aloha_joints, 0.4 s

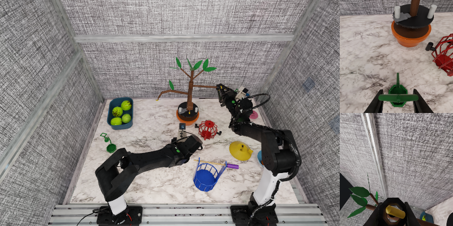R joints 6 109 65 58 -17 86, 544 -198 297, 89 39 23, 27 -5 -96, 31. L joints -56 99 63 -13 -42 -38, 330 16 130, 82 -2 -57, -3 -100 -1, 40. Camera -123 70 887, 64 0 -77, 0 -100 -1
[-0.972, 1.735, 1.093, -0.233, -0.731, -0.669, 0.43, 0.105, 1.907, 1.133, 1.013, -0.295, 1.498, 0.33]

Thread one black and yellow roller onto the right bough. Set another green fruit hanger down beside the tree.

[-0.972, 1.735, 1.093, -0.233, -0.731, -0.669, 0.43, 0.143, 1.917, 1.145, 1.000, -0.259, 1.493, 0.00]
